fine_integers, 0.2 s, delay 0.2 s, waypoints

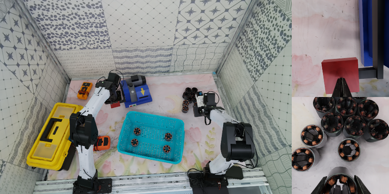R 396 -333 56, 53 1 -85, 8 -100 3, 42. L 466 199 114, 29 6 -95, 14 -99 -2, 2. Camera -108 22 995, 56 -2 -83, -6 -100 -1
39622,-33263,5649,30099,1328,8570,4240,46635,19907,11390,-30638,-2076,-4643,212

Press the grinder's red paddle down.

39896,-33213,2777,30677,1300,7627,3200,46592,19919,11347,-30692,-1917,-4619,192
